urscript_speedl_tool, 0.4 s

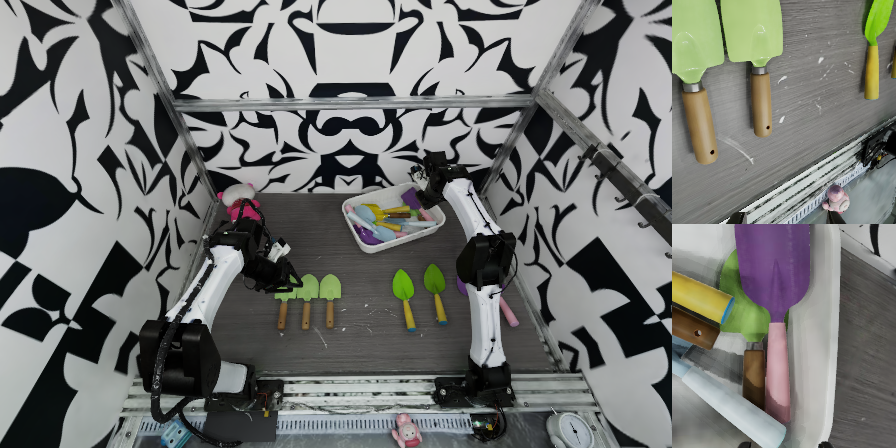R 328 731 693, 15 87 47, 87 -35 36, 31. L -116 711 354, 64 77 -1, 77 -63 1, 38. Camera 884, 0 78 63, 100 0 0

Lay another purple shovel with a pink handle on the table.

speedl(in_tool([-0.006, -0.001, 0.143, 0.16, 0.15, 0.06]), a=5) # right
rq_move(172) # right
speedl(in_tool([0.000, 0.000, 0.000, 0.00, 0.00, 0.00]), a=5) # left
rq_move(154) # left
